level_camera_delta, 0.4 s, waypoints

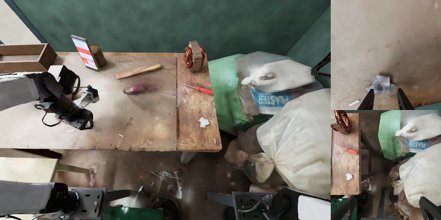R 364 240 214, 1 88 47, 100 1 -3, 95. L -306 520 207, 2 100 -2, 92 -3 -38, 35. Camera 543, -1 89 46, 100 1 0

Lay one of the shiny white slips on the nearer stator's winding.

L500510500500500500499
